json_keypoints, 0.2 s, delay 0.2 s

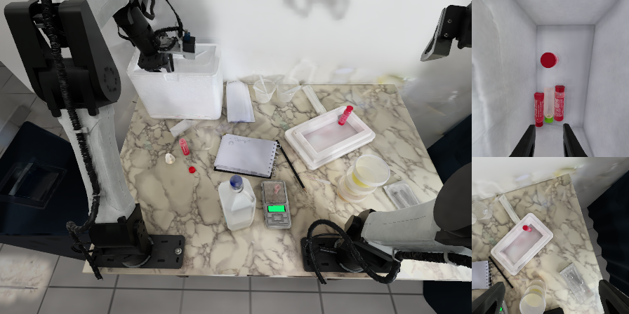R 258 -351 313, 46 -13 -88, -27 -96 0, 94. L 461 211 121, 13 -25 -96, -99 0 -13, 28. Camera -83 6 560, 52 2 -86, 2 -100 -1
{"right": {"points": [203.0, -335.1, 418.3, 273.5, -295.9, 312.8, 242.2, -405.5, 312.7]}, "left": {"points": [445.6, 241.1, 236.5, 436.9, 210.5, 118.3, 484.8, 210.6, 124.6]}}

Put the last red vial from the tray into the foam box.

{"right": {"points": [202.9, -335.0, 418.2, 273.6, -295.8, 312.7, 242.1, -405.4, 312.6]}, "left": {"points": [416.6, 176.3, 335.8, 414.8, 133.2, 220.2, 471.1, 138.4, 231.7]}}
